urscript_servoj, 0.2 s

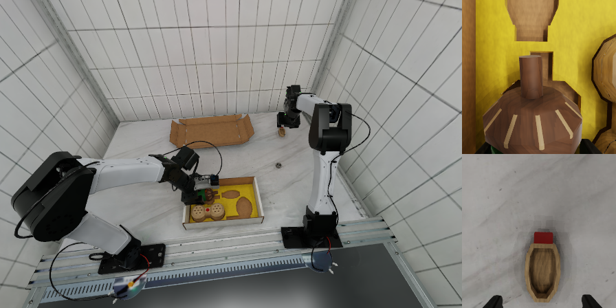R joints 0 127 105 -43 2 4, 530 -360 68, 42 -7 -90, -16 -99 0, 57. L joints -40 86 44 -30 18 48, 191 76 31, 2 -41 -91, -100 1 -2, 59. Camera -164 -1 675, 66 -7 -75, -11 -99 0
servoj([0.0027, 2.2126, 1.8403, -0.7541, 0.0264, 0.0612]) # right
rq_move(96) # right
servoj([-0.7021, 1.5057, 0.7649, -0.5290, 0.3055, 0.8347]) # left
rq_move(92) # left

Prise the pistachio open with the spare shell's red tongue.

servoj([0.0014, 2.2983, 1.8312, -0.6939, 0.0296, 0.0693]) # right
rq_move(101) # right
servoj([-0.7037, 1.4673, 0.8291, -0.6408, 0.2982, 0.8353]) # left
rq_move(94) # left
